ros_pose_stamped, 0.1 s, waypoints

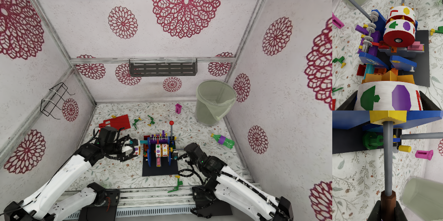R 210 -196 147, 71 13 -69, 70 -1 71, 17. L 201 111 202, 28 -67 -69, -96 -15 -24, 72. Camera -116 -46 884, 65 -3 -76, -4 -100 0
right_pose: {position: {x: 0.2101, y: -0.1963, z: 0.1466}, orientation: {x: 0.635, y: 0.666, z: 0.317, w: 0.229}}
right_gripper: {position: 0.0167}
left_pose: {position: {x: 0.2006, y: 0.1114, z: 0.2016}, orientation: {x: 0.667, y: -0.632, z: 0.360, w: 0.159}}
left_gripper: {position: 0.0716}

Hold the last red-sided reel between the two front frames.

right_pose: {position: {x: 0.2101, y: -0.1943, z: 0.1468}, orientation: {x: 0.633, y: 0.671, z: 0.314, w: 0.223}}
right_gripper: {position: 0.0143}
left_pose: {position: {x: 0.2044, y: 0.0633, z: 0.2325}, orientation: {x: 0.617, y: -0.632, z: 0.402, w: 0.241}}
left_gripper: {position: 0.0303}
